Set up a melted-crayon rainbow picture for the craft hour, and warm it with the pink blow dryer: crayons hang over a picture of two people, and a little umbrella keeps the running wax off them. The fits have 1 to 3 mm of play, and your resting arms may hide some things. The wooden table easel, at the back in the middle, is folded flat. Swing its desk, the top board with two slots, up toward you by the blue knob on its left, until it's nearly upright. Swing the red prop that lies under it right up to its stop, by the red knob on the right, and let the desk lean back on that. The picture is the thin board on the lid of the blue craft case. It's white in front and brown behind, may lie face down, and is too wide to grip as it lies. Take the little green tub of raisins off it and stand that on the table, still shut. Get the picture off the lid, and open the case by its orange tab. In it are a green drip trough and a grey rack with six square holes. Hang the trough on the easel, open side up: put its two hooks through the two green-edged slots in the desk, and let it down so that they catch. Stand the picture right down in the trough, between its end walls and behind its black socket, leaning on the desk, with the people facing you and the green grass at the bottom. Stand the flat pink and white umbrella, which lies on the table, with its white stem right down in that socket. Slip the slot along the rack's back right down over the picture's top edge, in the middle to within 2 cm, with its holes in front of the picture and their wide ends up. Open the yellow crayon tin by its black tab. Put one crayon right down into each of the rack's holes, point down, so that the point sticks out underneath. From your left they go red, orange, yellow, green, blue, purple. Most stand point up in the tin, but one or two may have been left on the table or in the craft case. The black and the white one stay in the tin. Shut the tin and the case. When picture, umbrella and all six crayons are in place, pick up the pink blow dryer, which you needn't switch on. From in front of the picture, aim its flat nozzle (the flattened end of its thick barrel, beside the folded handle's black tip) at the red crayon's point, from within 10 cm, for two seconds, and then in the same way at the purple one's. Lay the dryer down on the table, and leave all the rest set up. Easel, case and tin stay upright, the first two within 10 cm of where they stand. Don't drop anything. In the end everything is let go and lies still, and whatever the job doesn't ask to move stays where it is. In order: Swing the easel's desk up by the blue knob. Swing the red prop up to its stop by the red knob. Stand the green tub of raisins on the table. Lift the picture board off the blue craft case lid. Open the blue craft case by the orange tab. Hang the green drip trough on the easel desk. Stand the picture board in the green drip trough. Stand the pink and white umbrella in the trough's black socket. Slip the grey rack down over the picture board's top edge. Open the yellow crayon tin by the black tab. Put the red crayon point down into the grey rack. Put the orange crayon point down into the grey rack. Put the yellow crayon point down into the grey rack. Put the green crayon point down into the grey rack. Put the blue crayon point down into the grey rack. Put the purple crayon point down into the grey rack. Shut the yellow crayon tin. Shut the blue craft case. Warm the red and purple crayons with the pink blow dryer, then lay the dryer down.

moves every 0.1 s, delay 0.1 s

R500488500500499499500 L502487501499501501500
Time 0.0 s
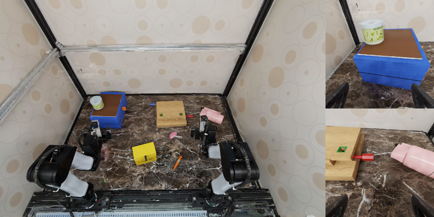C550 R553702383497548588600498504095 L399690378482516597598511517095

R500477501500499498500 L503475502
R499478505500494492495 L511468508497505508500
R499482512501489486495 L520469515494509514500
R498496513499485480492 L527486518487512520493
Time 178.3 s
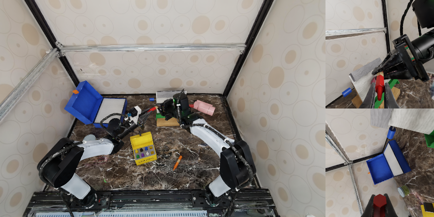C550 R487653387431537562514591461013 L481649376576480562565516426013

L500502501
L500502501
L500502501
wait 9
L500501501500499500524
L500501501500499500524
L500501501500500500519
R500502499
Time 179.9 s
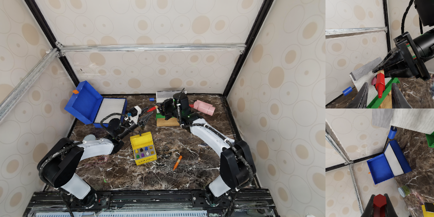C550 R487652388431537563514591462013 L481650377575481563566515426035

R500503499
R500503499
R500503499
R500503499
R500503499 L493501493
R500503499 L485503487
R500503499 L478505481
R501503500 L476500476
R503499508506500497490 L484491481504501498500
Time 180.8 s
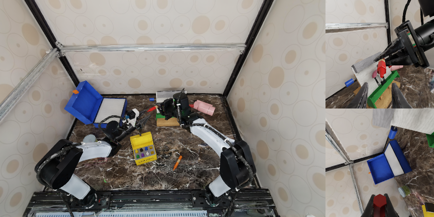C550 R487652388431536563514591462013 L476654375575485565566514427035

R505496516512500493490 L492488487504501498500
R505492524518499489490 L497491493503501498500
R507489532523500486490 L498494494
R508485536526501485490 L498495494
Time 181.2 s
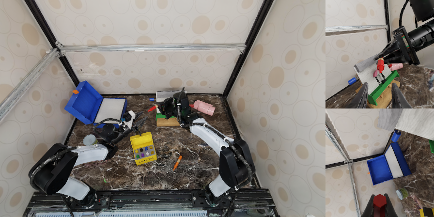C550 R487652390432535564519593469013 L473653372574482564567515427035

R507479537528501484490 L498495495
R507476537529501483490 L498495495
R508476538529501483490 L499495497
R509477537528502482490 L499497498
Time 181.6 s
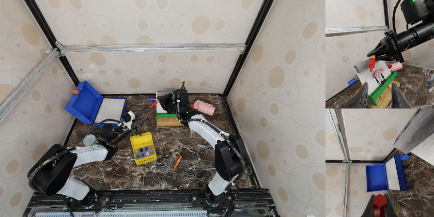C550 R489649400436528572534594493013 L473651371575481564566516427035

R509479537528503481490
R508479536528503481490
R508478536527503481490
R509478536527504481490
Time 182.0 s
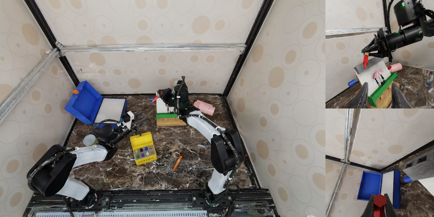C550 R490646408440522577547587512013 L473651370575480563566516427035

R510478536527505480490
R510479536526505480490
R509479535525506479490
R510479535525506479490
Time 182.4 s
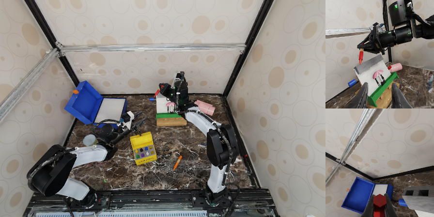C550 R491642418445514582562573529013 L473651370575480563566516427035

R510480535525507479490
R510484534524507480490
R510488532521508481490
R508491524516507485490
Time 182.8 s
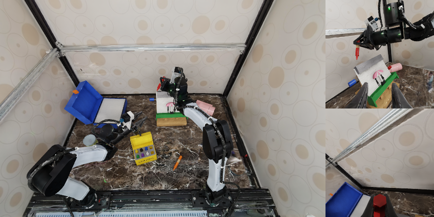C550 R493638427450506586575553540013 L473651370575480563566516427035

R507497516512505490490
R506501510508504494490
R505504508506503496490
R505510508504503497490
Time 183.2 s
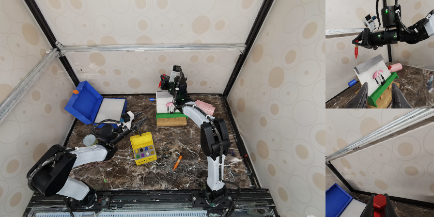C550 R493637430453501588580542543013 L473651370575480563566516427035

R504516508502502497490
R505521508501502498490
R504522507500502498490
R504519506500502498490
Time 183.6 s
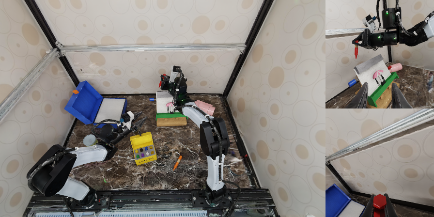C550 R494638431453499588581540543013 L473651370575480563566516427035

R503514506
R503511505
R503510506
R503511506
